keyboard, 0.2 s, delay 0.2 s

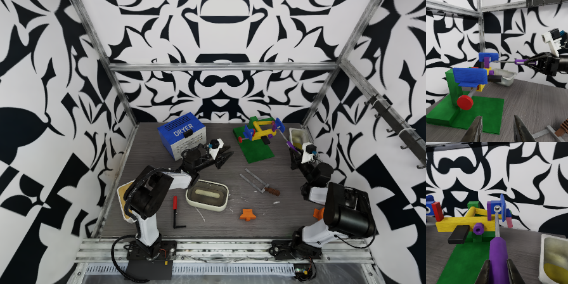R 392 705 515, -29 0 96, 96 0 29, 20. L 80 682 490, 89 -6 44, 44 0 -90, 34. Camera 894, 0 78 62, 100 0 0

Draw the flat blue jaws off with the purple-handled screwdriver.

R> x20
